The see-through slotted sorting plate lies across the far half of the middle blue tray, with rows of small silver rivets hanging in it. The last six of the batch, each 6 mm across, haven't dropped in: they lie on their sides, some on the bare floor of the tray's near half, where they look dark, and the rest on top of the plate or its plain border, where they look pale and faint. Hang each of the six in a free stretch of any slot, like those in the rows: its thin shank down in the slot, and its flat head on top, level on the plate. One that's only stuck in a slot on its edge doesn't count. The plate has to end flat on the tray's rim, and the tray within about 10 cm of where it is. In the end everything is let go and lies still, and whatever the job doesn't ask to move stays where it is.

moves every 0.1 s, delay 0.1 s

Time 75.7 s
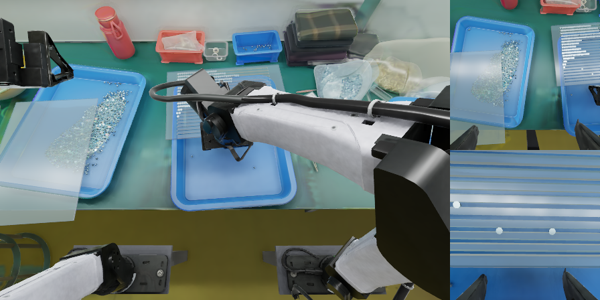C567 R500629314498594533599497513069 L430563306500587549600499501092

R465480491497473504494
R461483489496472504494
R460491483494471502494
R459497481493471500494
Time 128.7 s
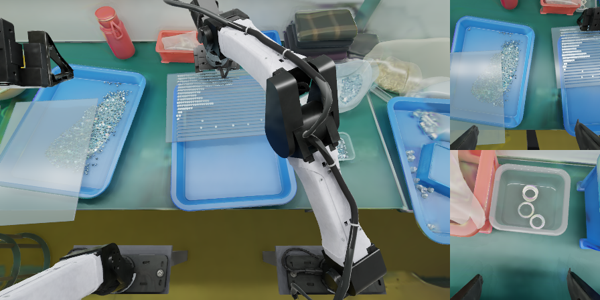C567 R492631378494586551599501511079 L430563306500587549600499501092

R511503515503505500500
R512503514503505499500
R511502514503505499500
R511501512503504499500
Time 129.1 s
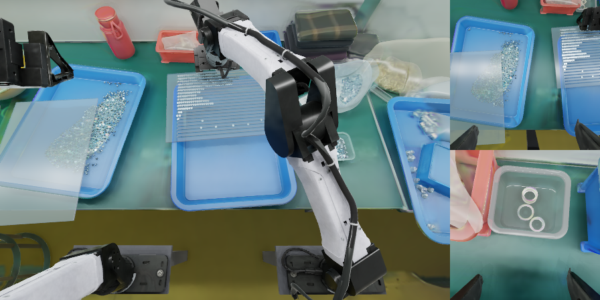C567 R493632379494586551599501510079 L430563306500587549600499501092

R509499509503503499500
R506497506502502499500
R502496503
R499495502
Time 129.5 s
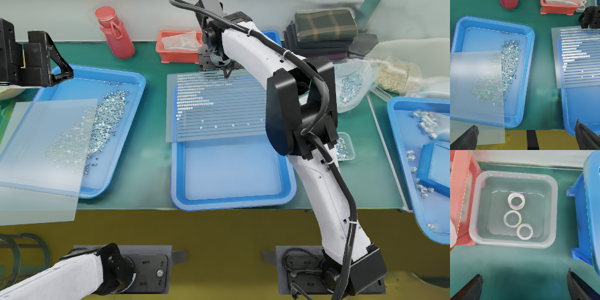C567 R496633381497585553600499507079 L430563306500587549600499501092

R498495502
R498495501
R497495501
R498495500
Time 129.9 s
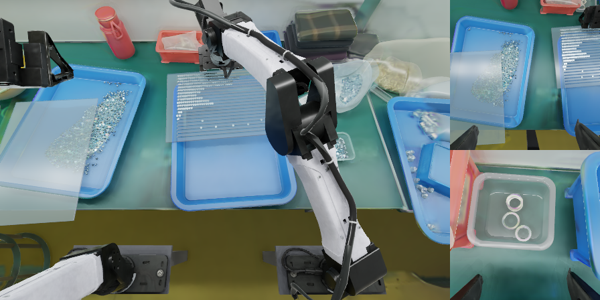C567 R496633382497585553600499507079 L430563306500587549600499501092

R498495500
R498497500
R498497500
R498497500
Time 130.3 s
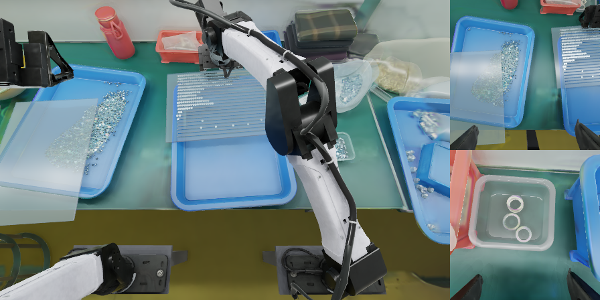C567 R496633382497584553600499507079 L430563306500587549600499501092

hold
hold
R501504493497501500500
R502509486495501499500
R502509485496501500500
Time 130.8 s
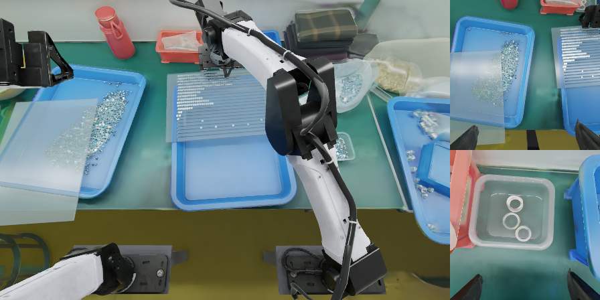C567 R496633381498585553600499507079 L430563306500587549600499501092

R503510483496501500500
R503510481496500499500
R503511479495500499500
R503512477495500498500
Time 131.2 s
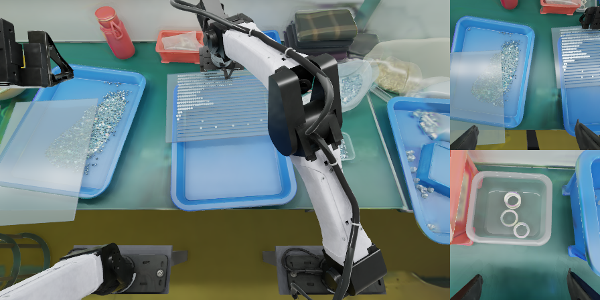C567 R496633380497584554600500506079 L430563306500587549600499501092

R502513476495500498500
R502513474494500498500
R501513473494500498500
R500514473494500498500
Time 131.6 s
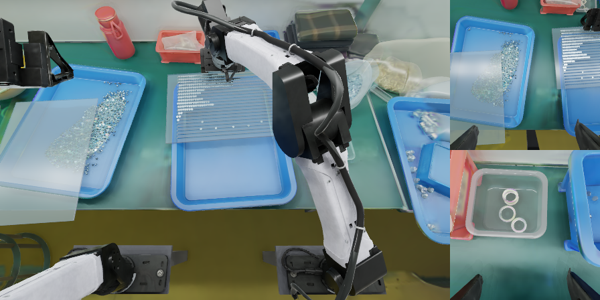C567 R497632379497583555600500505079 L430563306500587549600499501092

R499514472494499498500
R499515472494499498500
R498515471493499498500
R497516472493499498500
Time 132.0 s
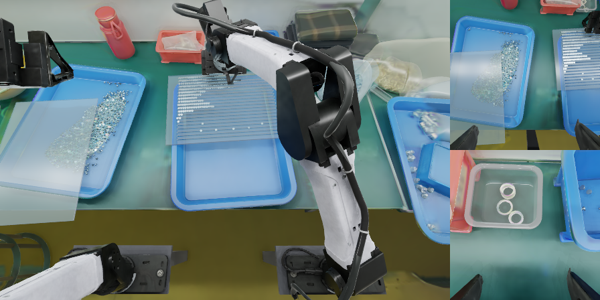C567 R498631376497583556600500504079 L430563306500587549600499501092

R497516473493499498500
R495512478495498499500
R493507482496498500500
R493508482495498500500
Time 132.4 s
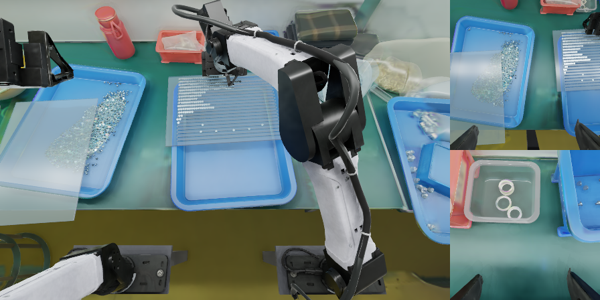C567 R498631375498583556600500504079 L430563306500587549600499501092

R493508482495498500500
R493508483495498500500
R493508482495498500500
R493508483496498500500
R493508483495498500500
R494508484496498500500
R494508485496498500500
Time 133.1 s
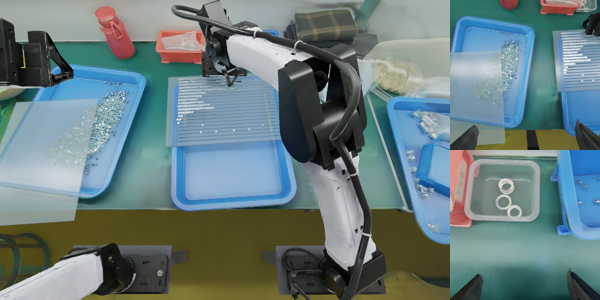C567 R498631375498583556600500503079 L430563306500587549600499501092

R494508487496498500500
R494509489496498500500
R495509489496498500500
R495509487496498500500
R495509484496498500500
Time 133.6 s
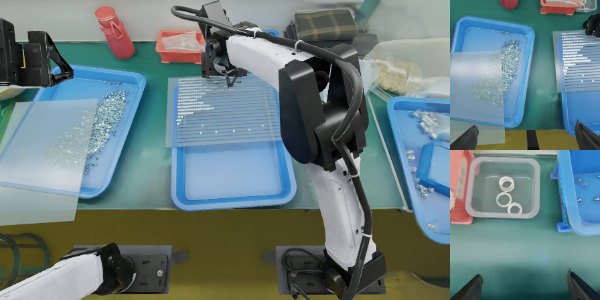C567 R498631374498583556600500503079 L430563306500587549600499501092

R495510483496498500500
R495511484497498500500
R496512486497498500500
R496512486496498500500
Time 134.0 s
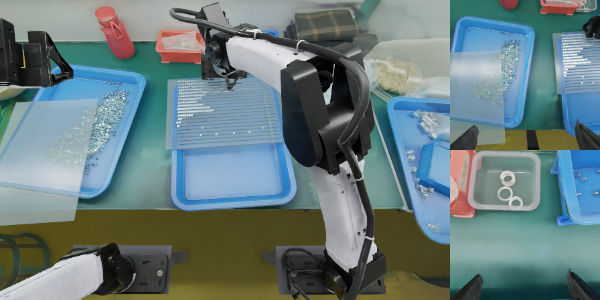C567 R498630371498583556600500504079 L430563306500587549600499501092

R496512487496498500500
R496512488496498500500
R496513489496498500500
R496513490496498500500
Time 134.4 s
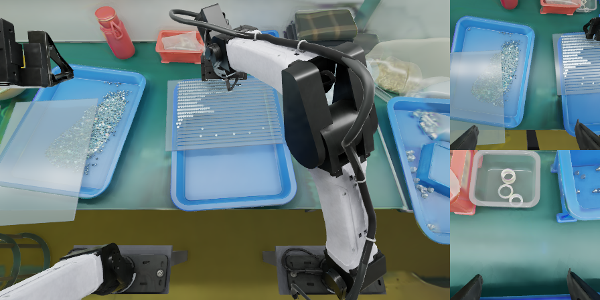C567 R498630371498583556600500504079 L430563306500587549600499501092

R496513490496498500500
R496513490496498500500
R496513490496498500500
R496513490496498500500
R498500499496498500500
R500487507496499500500
R499473510497498500505
R497465516501499501505
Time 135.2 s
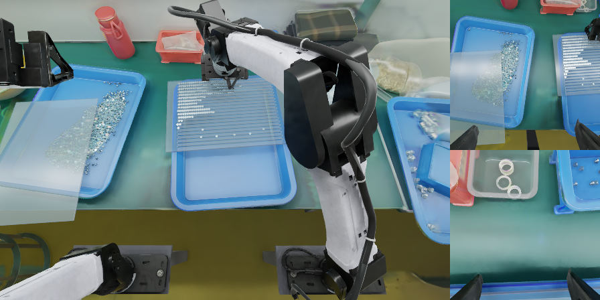C567 R498627368499587549600498505081 L430563306500587549600499501092

R498460514504499502500
R499458510506500502500
R508457500507500503500
R515448494510500504500
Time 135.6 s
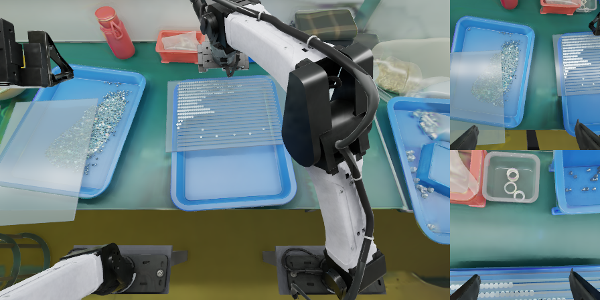C567 R498621367499589546600498505083 L430563306500587549600499501092

R523447485510500504506
R529452482509501503506
R531467481507501502500
R533477481505501501500
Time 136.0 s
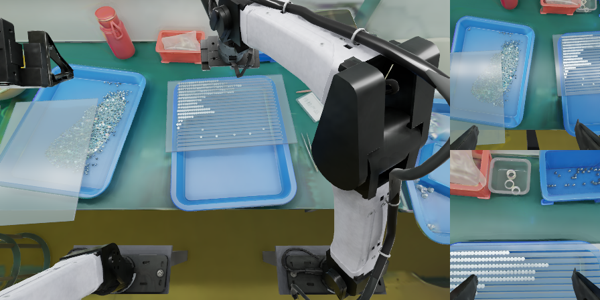C567 R502609358496586550600501506089 L430563306500587549600499501092

R535479481504502501500
R534476482504502501500
R533471483505501501500
R533471481505501501500
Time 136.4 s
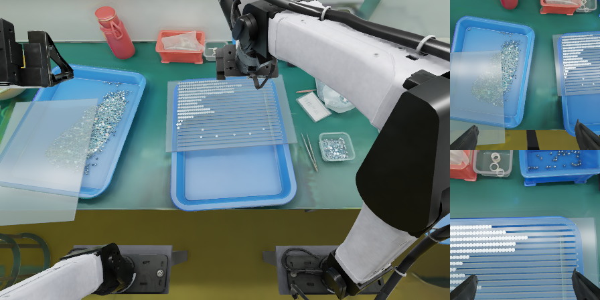C567 R513606347497587549600501505089 L430563306500587549600499501092

R532474481505501501500
R532475479504501501500
R533477477503501500500
R532478478503501500500
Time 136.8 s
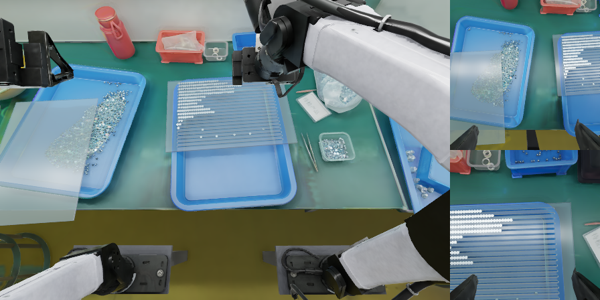C567 R520600339496587550600502505089 L430563306500587549600499501092

R532477478504501500500
R532478477503500500500
R532479478503500500500
R531480478503500500500
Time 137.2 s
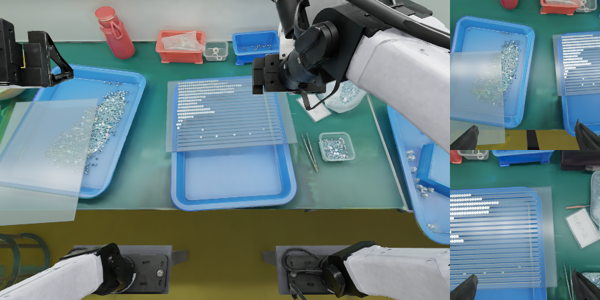C567 R531594328497587549600502504089 L430563306500587549600499501092

R531481476503500499500
R530483477503500499500
R529484479503500499500
R527487481503500499500
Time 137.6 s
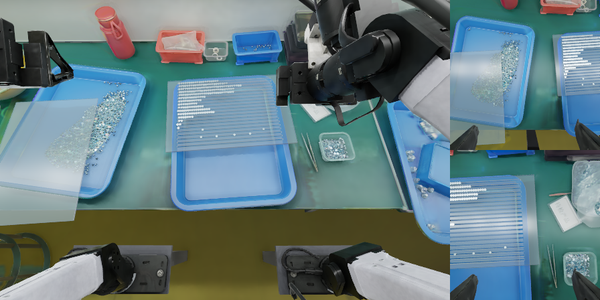C567 R539590319498587549600501503089 L430563306500587549600499501092

R523489484
R519490487
R516492492
R514496494501500499500
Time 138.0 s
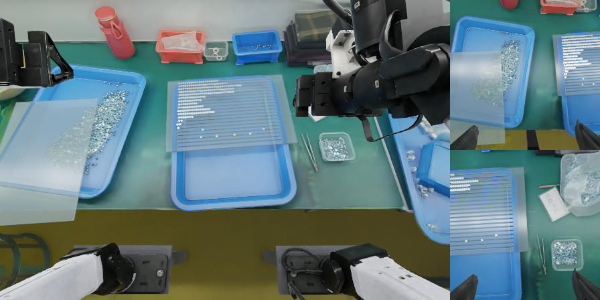C567 R545588312498587549600501503089 L430563306500587549600499501092

R513499496
R513500497500500499500
R512499498
R512499498501500499500
